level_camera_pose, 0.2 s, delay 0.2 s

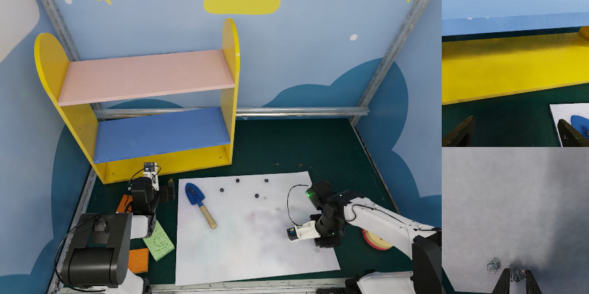R 330 849 309, 1 100 -3, -9 3 100, 15. L -214 808 504, 1 46 89, 100 -3 0, 92. Camera 875, 1 77 64, 100 -2 0
R582712327501600497491503600015 L446702376501546589600497500092

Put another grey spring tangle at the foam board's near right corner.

R581713328500600499491501600011
